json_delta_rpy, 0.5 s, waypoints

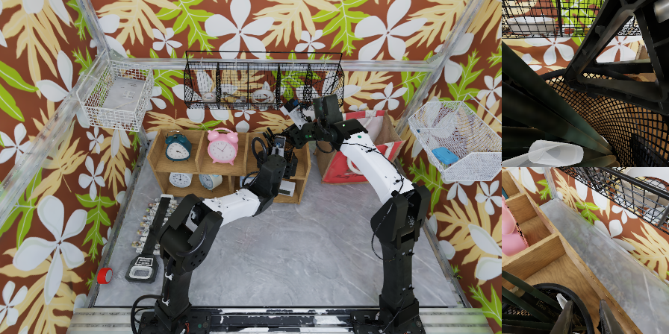R 520 -24 269, 51 64 -57, 76 -64 -4, 24. L 480 -12 217, 95 -26 -18, -26 -96 1, 83. Camera -124 97 872, 64 -1 -77, 0 -100 1

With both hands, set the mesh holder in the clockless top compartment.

{"right": {"position": {"x": -6.4, "y": -10.5, "z": 19.9}, "rotation": {"roll": -1.0, "pitch": -1.9, "yaw": 1.4}}, "left": {"position": {"x": -3.2, "y": 3.2, "z": -2.4}, "rotation": {"roll": 1.7, "pitch": 1.0, "yaw": 0.0}, "grip": 1.00}}
